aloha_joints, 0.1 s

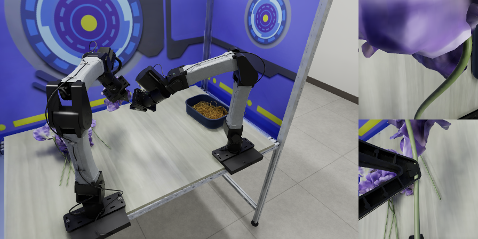R joints 67 87 71 -24 27 71, 235 55 235, 68 45 -58, -2 -78 -62, 2. L joints -33 92 92 -63 17 -40, 293 58 241, 20 -49 -85, 0 -87 49, 0. Camera -581 316 765, 70 -41 -58, -51 -86 0
[-0.583, 1.613, 1.607, -1.091, 0.294, -0.707, 0.00, 1.173, 1.514, 1.231, -0.426, 0.469, 1.245, 0.02]

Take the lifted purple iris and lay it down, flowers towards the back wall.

[-0.583, 1.616, 1.601, -1.092, 0.299, -0.718, 0.00, 1.173, 1.514, 1.231, -0.426, 0.470, 1.247, 0.00]
